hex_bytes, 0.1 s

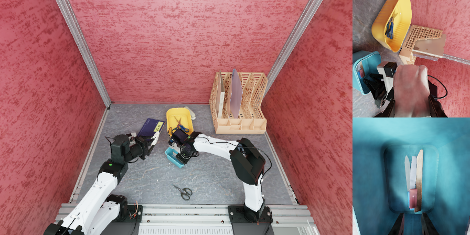R 52 842 392, -13 99 10, 63 0 78, 22. L -100 669 404, 67 31 67, 8 -93 35, 37. Camera 885, 1 77 64, 100 -2 0

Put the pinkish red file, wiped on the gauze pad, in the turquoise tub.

81D804750800800800C60800800800800800800FFF
